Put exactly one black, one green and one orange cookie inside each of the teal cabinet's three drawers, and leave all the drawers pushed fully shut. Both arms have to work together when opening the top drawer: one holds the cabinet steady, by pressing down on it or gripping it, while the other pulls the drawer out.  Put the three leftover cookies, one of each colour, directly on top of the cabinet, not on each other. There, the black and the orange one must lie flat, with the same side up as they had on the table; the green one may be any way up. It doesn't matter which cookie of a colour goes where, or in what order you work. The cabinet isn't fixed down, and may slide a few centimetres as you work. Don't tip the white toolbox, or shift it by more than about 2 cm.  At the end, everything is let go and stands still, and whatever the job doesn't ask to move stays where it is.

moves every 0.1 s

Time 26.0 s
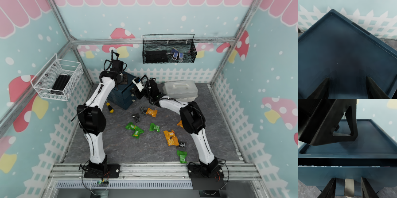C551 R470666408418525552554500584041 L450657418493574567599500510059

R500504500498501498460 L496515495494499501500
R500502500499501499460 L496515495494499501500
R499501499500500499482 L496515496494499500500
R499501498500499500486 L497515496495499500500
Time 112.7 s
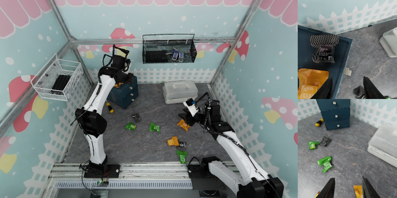C551 R550661355438548562571500571044 L467646409518575563596500473051

L494489473498484501500
L492489474499485501500
L492488474499486501500
L493487476499488501500
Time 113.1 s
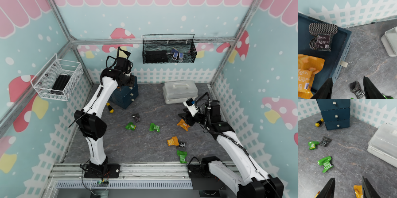C551 R550661355438548562571500571044 L469646403512577562598500482051

L493487478500490501500
L492488481500491501500
L491488481500491501500
L491487482500491501500
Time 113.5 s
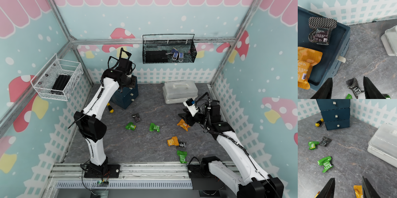C551 R550661355438548562571500571044 L470646400509578562599500486051

L492488482500492501500
L491488483500492501500
L490488486501493501500
L488488488501494501500
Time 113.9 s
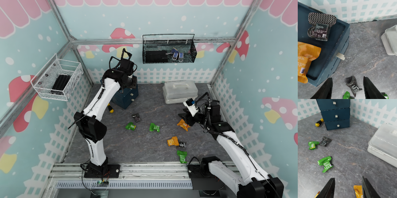C551 R550661355438548562571500571044 L471646398507579561599499489051

L488488489502495501500
L488488490502495501500
L489487490502495501500
L491487493502496501500
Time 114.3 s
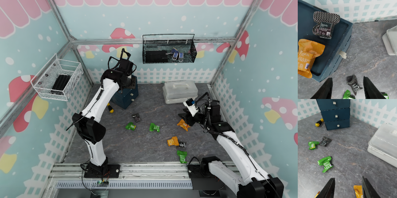C551 R550661355438548562571500571044 L469644396505579562600500491051

L494492495501497501500
L497497498
hold
hold
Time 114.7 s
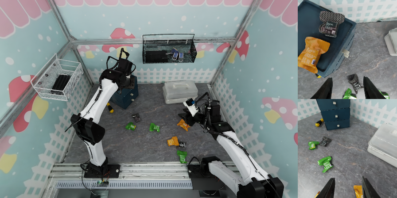C551 R550661355438548562571500571044 L468644395503579562600501494051

L501498502
L502499502
L502500502
L501502501
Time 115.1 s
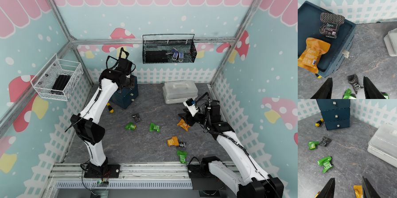C551 R550661355438548562571500571044 L468643395503578562600501494051

L501502501
L501502501
L501502501
L501502501
L503506500
L507516498497497499500
L513533494494493497500
L518550488490487496500
L520564482488482495500
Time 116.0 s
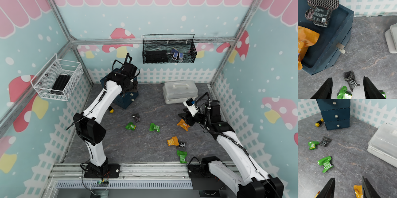C551 R550661355438548562571500571044 L473653392502583556600499499051

L519570476489477495500
L516575471490473496500
L512574466492471498500
L507568464495471499500
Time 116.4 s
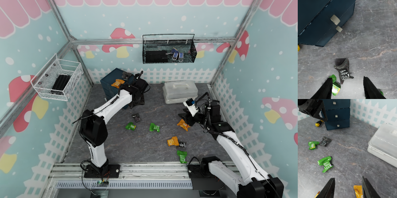C551 R550661355438548562571500571044 L480677380493590543598499519051

L501561465498472500500
L495552467499474501500
L492539474501477502500
L492524484503483501500
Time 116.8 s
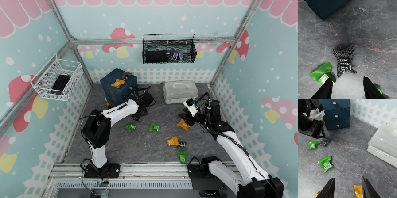C551 R550661355438548562571500571044 L481693369483592537592501539051

L491513492503488502500
L491507496502492502500
L491503498501495503500
L491503497500497503500
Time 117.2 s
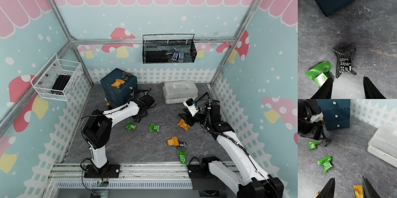C551 R550661355438548562571500571044 L481695369482591538589499545051

L491503496499498504500
L491503495499498504500
L492504495499499503500
L493504495499499503500
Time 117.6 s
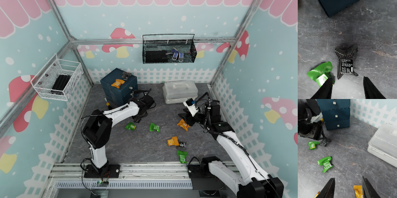C551 R550661355438548562571500571044 L480696368480590538589500546051

L496502497
L499498499
L500498500
hold
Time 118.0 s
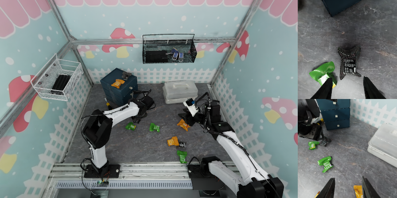C551 R550661355438548562571500571044 L479696368478590537588502547051

L501498500
L501498500
L501498500
L501498501
L501498501
L501498501
L501498501
L501510503
L502521505
L501531507500499499500
L500540507
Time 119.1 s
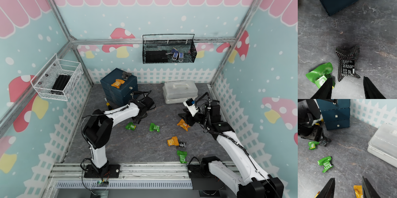C551 R550661355438548562571500571044 L480699368479590539588500547051

L499542506
L498540506
L497536507
L497534508
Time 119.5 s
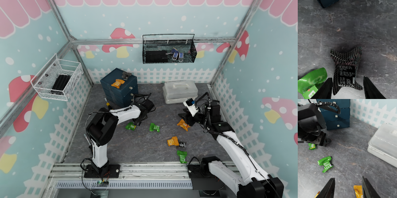C551 R550661355438548562571500571044 L480707370479590539588500548051

L497528505
L497522502
L497516500
L497515499497500501500
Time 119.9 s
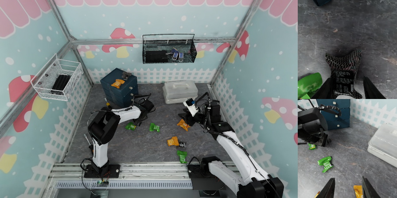C551 R550661355438548562571500571044 L480710371480590540588499548051

L496515498497500502500
L495515498497500502500
L496514498497500502500
L497509498
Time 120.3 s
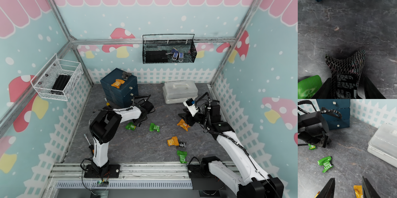C551 R550661355438548562571500571044 L479713371478590538588502548051

L499504499
R492495505 L500501499499501499492
R484490510501499500500 L501500499500501499492
R477485515502499501500 L501500499499500499460
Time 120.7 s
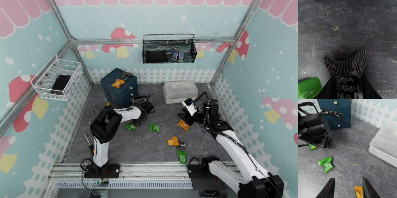C551 R547661356437549560569500572044 L479714371478590538588501548037

R475479519503499502500 L500499498499500500460
R474481521503500502500 L500499498499500500472
R473481523504500502500 L500499499500500500471
R473484522504500502500 L501485496499500500471
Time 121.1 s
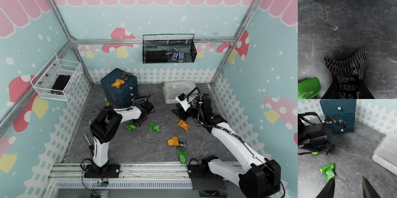C551 R538658361435549558567501574044 L479714371478590538588501548030

R475487521504500502500 L503470494
R480487518504501503500 L504461493
R480488518504500503500 L501449494502504499490
R479490518504500503500 L496444495504508498490
